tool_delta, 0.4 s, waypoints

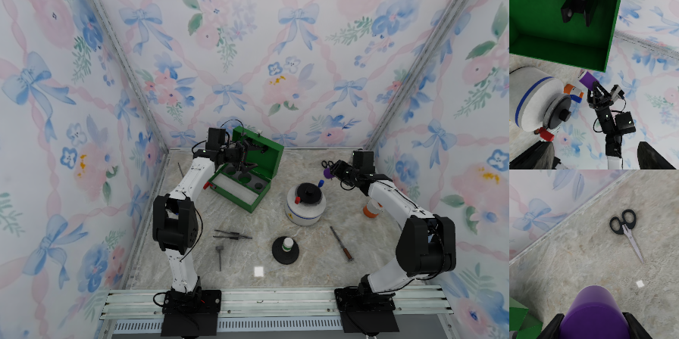R 363 727 563, -13 68 72, 83 48 -30, 50. L 16 632 557, 89 35 28, 22 -89 40, 73. Camera 902, 1 79 61, 100 -1 0

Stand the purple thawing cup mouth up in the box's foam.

R470354465548511547489 L495505500499498500501
